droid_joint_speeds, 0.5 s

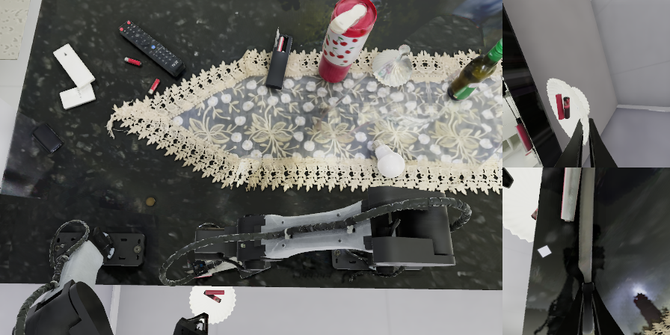R joints 90 98 55 -43 0 -22, -3 -16 14, 0 8 -100, 93 38 3, 12. L joints -143 120 59 -46 -36 -35, -147 75 -43, 55 -32 -77, -72 29 -63, 10. Camera -73 -24 886, 29 0 -96, 1 -100 1

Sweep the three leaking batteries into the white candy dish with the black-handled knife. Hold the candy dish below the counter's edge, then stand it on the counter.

[0.16, -0.03, -0.04, 0.00, 0.02, 0.16, 1.00, 0.00, 0.00, 0.00, 0.00, 0.00, 0.00, 1.00]
